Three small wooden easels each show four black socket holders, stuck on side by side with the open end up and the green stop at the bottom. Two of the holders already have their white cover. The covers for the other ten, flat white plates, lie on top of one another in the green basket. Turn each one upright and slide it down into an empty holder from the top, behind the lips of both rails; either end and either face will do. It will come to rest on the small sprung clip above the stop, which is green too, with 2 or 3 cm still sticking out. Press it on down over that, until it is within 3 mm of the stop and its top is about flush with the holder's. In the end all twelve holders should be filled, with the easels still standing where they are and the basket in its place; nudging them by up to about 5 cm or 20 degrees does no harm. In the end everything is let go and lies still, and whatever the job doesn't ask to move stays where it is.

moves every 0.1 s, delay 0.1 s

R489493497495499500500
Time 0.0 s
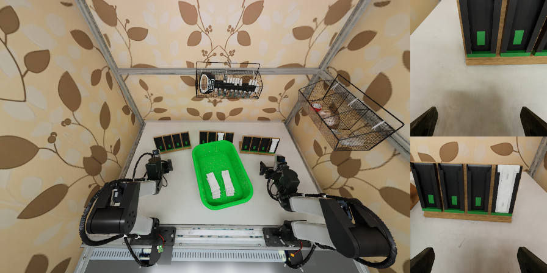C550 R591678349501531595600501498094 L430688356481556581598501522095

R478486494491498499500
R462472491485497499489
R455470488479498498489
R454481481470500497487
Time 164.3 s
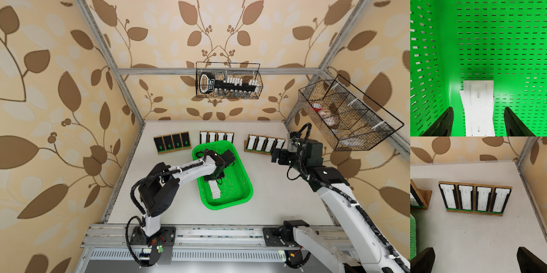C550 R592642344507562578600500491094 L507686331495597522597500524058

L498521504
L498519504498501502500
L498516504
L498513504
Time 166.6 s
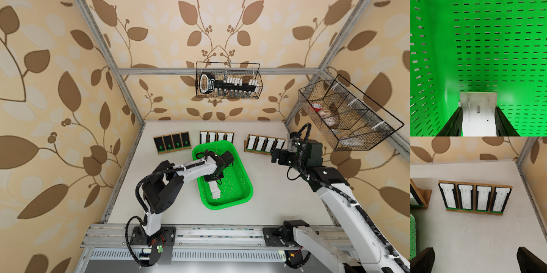C550 R592643344507562578600500491094 L507690332493598520597503523037

L487422515513500502500
L477416520519500504500
L465425529523499506500
L457435538527500507500
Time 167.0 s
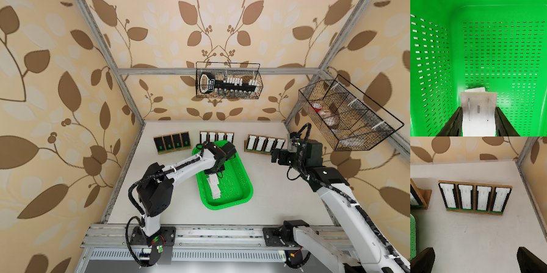C550 R592643344507562578600500491094 L506672337493595530597500524037

L456450541526500508500
L459461540525501508500
L467467537524502507500
L471470538524502506500
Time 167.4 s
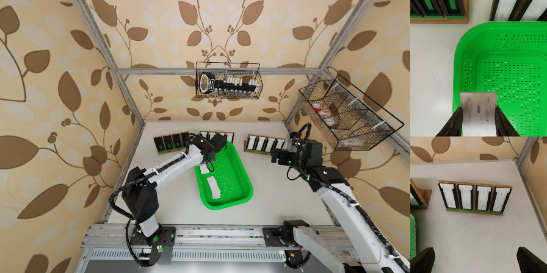C550 R592643344507562578600500491094 L492661347485587547597503525036

L472468541526502505514
L473466541526502504500
L473466542527502503494
L476465540526502503486
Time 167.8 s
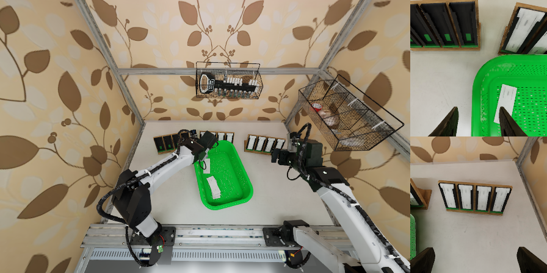C550 R592643344507562578600500491094 L482659356481578560597505525045

L480465537525502502492
L500500500500500500500
L500500500500500500500
L501499498
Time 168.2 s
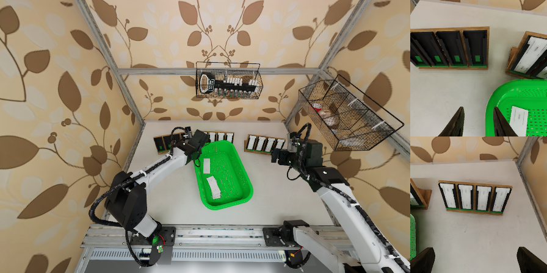C550 R592643344507562578600500491094 L476659362478571567597506525034

L502493503
L504492503503501499500
L504492503503501499500
L519491500502501497506
L534490497501501497506
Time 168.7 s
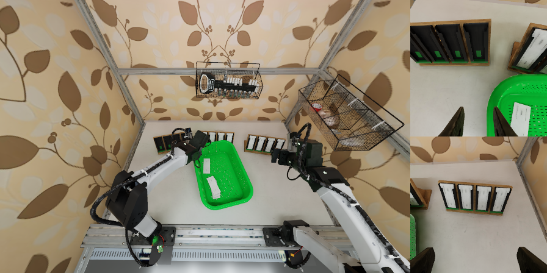C550 R592643344507562578600500491094 L476660362478573565597507525035

L531490498501501497500
L536492496501501496509
L533495494501499496509
L539496495501499496505
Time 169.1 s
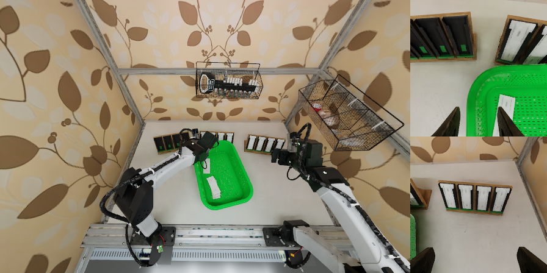C550 R592643344507562578600500491094 L486661360481574564597505522045

L541504494501499496507
L534509495501498497506
L526512497501497497500
L520509500502497498500
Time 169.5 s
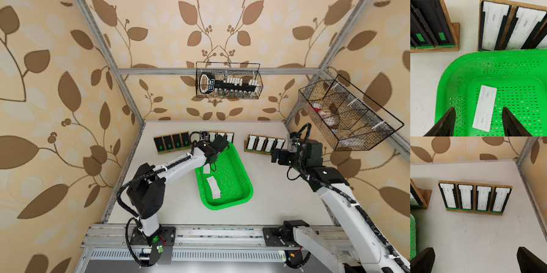C550 R592643344507562578600500491094 L498666357484577562598503521054

L515505502504498497500
L511502504505499497500
L508501505505499497500
L506504504504499498500
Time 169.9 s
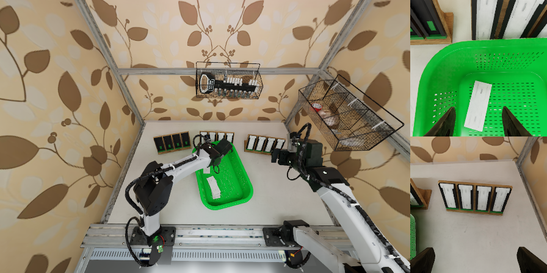C550 R592643344507562578600500491094 L501670357485578561598502522054

L505507502503499499500
L505508502503499499500
L505508502503499500500
L506507502503500499500
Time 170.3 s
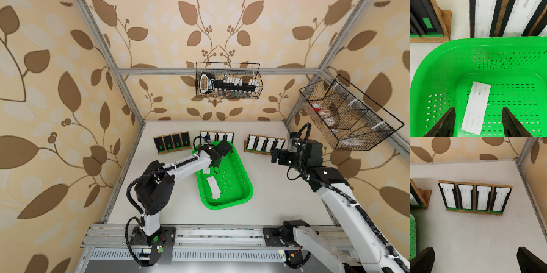C550 R592643344507562578600500491094 L501673357485578561597502522054

L505504502504500499500
L505501501504500499500
L505498501503500500500
L505496502503500500500
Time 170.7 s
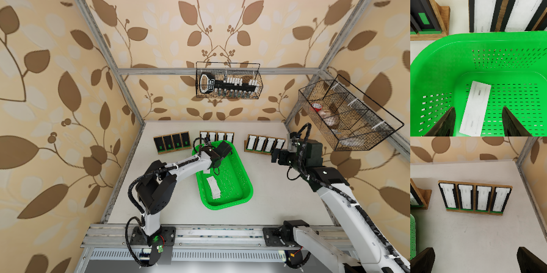C550 R592643344507562578600500491094 L502675357485578561597501522054

L504496502503500500500
L504496502503500500500
L504495502503499500500
L502496502503499500500
L501496503
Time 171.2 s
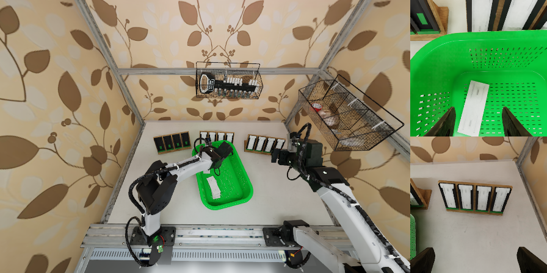C550 R592643344507562578600500491094 L503675357485577562598501522054

L500496503
L500497502
L501498502
L501498501
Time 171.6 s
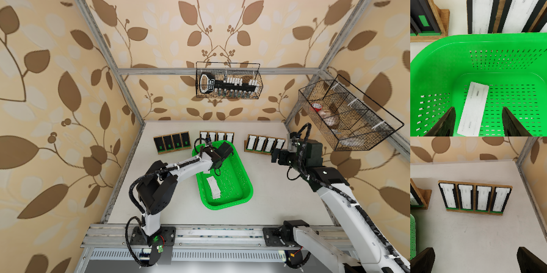C550 R592643344507562578600500491094 L503675357484576563597501523054

L501498501
hold
hold
hold
hold
